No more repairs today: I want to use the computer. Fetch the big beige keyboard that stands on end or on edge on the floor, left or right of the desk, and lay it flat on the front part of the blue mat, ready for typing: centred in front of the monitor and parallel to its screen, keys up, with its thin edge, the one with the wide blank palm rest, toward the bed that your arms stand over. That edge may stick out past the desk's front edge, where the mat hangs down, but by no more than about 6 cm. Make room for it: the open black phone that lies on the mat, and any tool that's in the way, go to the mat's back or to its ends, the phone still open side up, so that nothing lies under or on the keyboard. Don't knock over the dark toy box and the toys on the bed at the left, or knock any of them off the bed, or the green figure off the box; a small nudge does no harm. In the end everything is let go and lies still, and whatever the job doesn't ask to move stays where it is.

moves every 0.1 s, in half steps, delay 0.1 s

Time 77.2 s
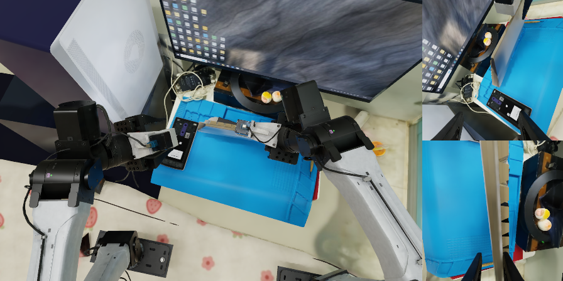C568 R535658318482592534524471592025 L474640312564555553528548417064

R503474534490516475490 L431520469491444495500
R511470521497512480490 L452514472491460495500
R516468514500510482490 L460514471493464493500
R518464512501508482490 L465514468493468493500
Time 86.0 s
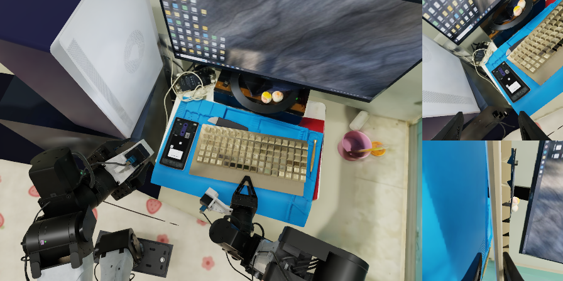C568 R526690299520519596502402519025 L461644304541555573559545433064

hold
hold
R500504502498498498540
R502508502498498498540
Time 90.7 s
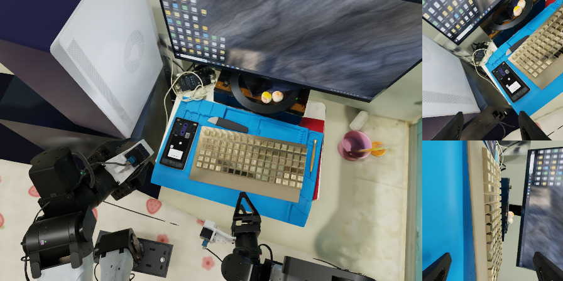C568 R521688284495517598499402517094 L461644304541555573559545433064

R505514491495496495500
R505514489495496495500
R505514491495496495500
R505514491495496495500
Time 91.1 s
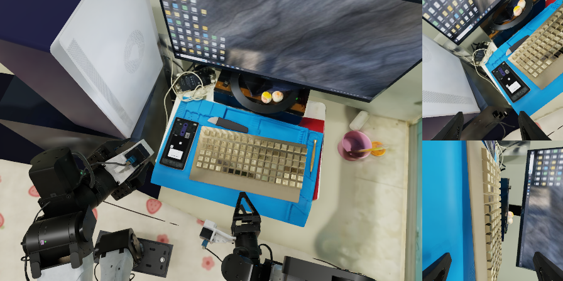C568 R521688284495517598499402517094 L461644304541555573559545433064

R505514491495496497500
R505514491495496495500
R505512491497496494500
R505512491497496496500
R507512491497496496500
R507514491495498495500
R507516491495498495500
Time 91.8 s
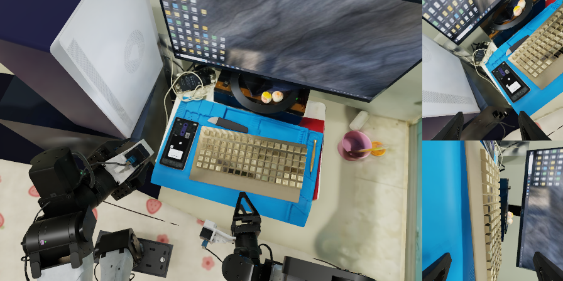C568 R521688284495517598499401517094 L461644304541555573559545433064

R505516491495496495500
R505512491495496497500
R505512491
R505512491
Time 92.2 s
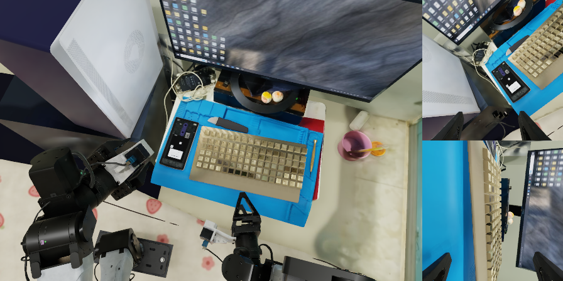C568 R521688284495518598498402518094 L461644304541555573559545433064

done
